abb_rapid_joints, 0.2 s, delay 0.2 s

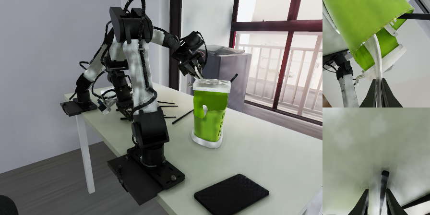R joints 78 114 75 -57 12 -70, 100 5 15, 17 -15 -97, 52 85 -4, 27. L joints -42 130 115 -31 56 -101, 320 -169 195, -27 -88 -40, 67 -47 57, 9. Camera -265 -705 362, 56 75 -36, 80 -60 0
T_ROB_R: MoveAbsJ [78.2,113.9,74.7,-57.1,11.7,-69.8], vmax, fine, tool0;
T_ROB_R: g_MoveTo 27.0;
T_ROB_L: MoveAbsJ [-42.0,130.3,115.1,-30.6,56.4,-101.1], vmax, fine, tool0;
T_ROB_L: g_MoveTo 9.4;

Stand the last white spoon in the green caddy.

T_ROB_R: MoveAbsJ [78.1,114.3,74.5,-54.6,11.5,-70.0], vmax, fine, tool0;
T_ROB_R: g_MoveTo 16.6;
T_ROB_L: MoveAbsJ [-41.4,132.4,113.8,-30.0,57.2,-99.7], vmax, fine, tool0;
T_ROB_L: g_MoveTo 30.2;
